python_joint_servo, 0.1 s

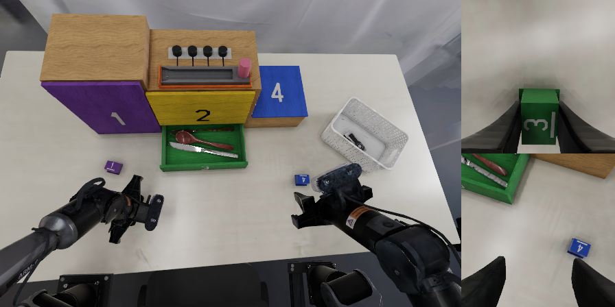R joints 17 52 -41 3 54 -4, 209 -229 209, 47 16 -87, 31 -95 -1, 54. L joints -27 94 -35 -2 34 82, 207 191 21, 2 -1 -100, -96 29 -2, 26. Camera 150 -6 707, 29 -10 -95, -5 -99 9
right.servo_j([0.291, 0.900, -0.710, 0.052, 0.940, -0.066])
right.gripper.move(0.054)
left.servo_j([-0.469, 1.644, -0.614, -0.038, 0.602, 1.429])
left.gripper.move(0.026)

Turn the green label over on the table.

right.servo_j([0.291, 0.900, -0.711, 0.050, 0.936, -0.068])
left.servo_j([-0.468, 1.646, -0.612, -0.039, 0.605, 1.435])
left.gripper.move(0.000)
